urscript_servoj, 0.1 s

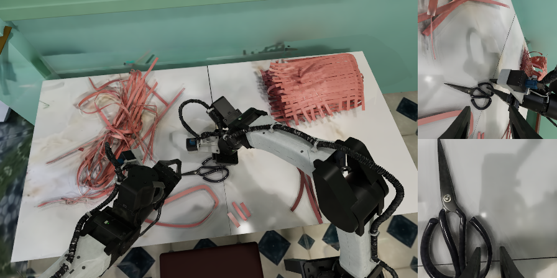R joints 34 126 91 -44 -15 -51, 357 -18 15, 2 33 -94, 100 -7 0, 23. L joints -36 73 34 1 -3 -75, 299 105 120, 68 -42 -61, 33 -56 76, 46. Camera 92 33 763, 40 -5 -92, -11 -99 0
servoj([0.5892, 2.1938, 1.5901, -0.7610, -0.2646, -0.8823]) # right
rq_move(192) # right
servoj([-0.6301, 1.2711, 0.5966, 0.0197, -0.0608, -1.3070]) # left
rq_move(130) # left

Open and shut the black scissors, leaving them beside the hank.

servoj([0.5892, 2.1938, 1.5898, -0.7610, -0.2646, -0.8811]) # right
rq_move(199) # right
rq_move(131) # left
